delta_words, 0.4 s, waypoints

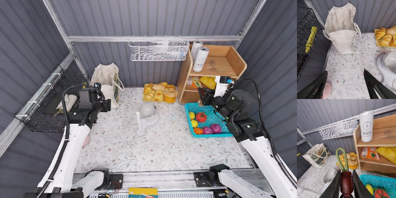R 269 417 410, -31 15 94, 93 27 26, 25. L -275 512 407, -16 60 78, 98 16 7, 78. Camera 792, -1 77 64, 100 1 0

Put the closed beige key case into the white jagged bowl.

R left 41 down 4 near 36 tipaway 4 ccw 7 tipleft 4 close 5 L left 5 up 37 near 15 tipnear 2 cw 1 tipleft 1 close 1
